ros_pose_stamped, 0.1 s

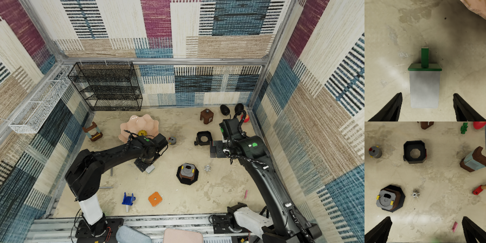R 240 -255 258, 52 0 -86, 1 -100 0, 93. L 285 117 60, 22 23 -95, 73 -68 1, 67. Camera -132 -73 893, 64 -1 -77, -3 -100 -1
right_pose: {position: {x: 0.2397, y: -0.2547, z: 0.2582}, orientation: {x: 0.964, y: 0.003, z: 0.267, w: 0.001}}
right_gripper: {position: 0.0926}
left_pose: {position: {x: 0.2851, y: 0.1166, z: 0.0605}, orientation: {x: -0.905, y: -0.393, z: -0.150, w: 0.062}}
left_gripper: {position: 0.0666}

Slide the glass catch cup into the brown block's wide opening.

right_pose: {position: {x: 0.2396, y: -0.2549, z: 0.2583}, orientation: {x: 0.964, y: 0.003, z: 0.267, w: 0.001}}
left_pose: {position: {x: 0.2862, y: 0.1207, z: 0.0616}, orientation: {x: -0.903, y: -0.395, z: -0.157, w: 0.068}}
left_gripper: {position: 0.0658}
